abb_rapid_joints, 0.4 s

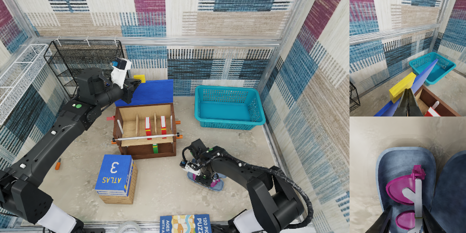R joints 29 84 45 -47 5 -35, 216 -203 26, 10 -5 -99, 89 -44 11, 41. L joints -22 92 93 -13 19 3, 447 63 390, 73 -65 -21, -66 -75 2, 0. Camera -115 -61 876, 63 -1 -78, -2 -100 0
T_ROB_R: MoveAbsJ [29.1,83.9,45.4,-47.2,5.0,-35.0], vmax, fine, tool0;
T_ROB_R: g_MoveTo 41.0;
T_ROB_L: MoveAbsJ [-22.3,91.6,92.9,-13.3,19.3,2.9], vmax, fine, tool0;
T_ROB_L: g_MoveTo 0.0;

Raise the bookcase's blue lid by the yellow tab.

T_ROB_R: g_MoveTo 0.0;
T_ROB_L: MoveAbsJ [-19.4,101.0,103.3,-12.2,21.3,4.0], vmax, fine, tool0;
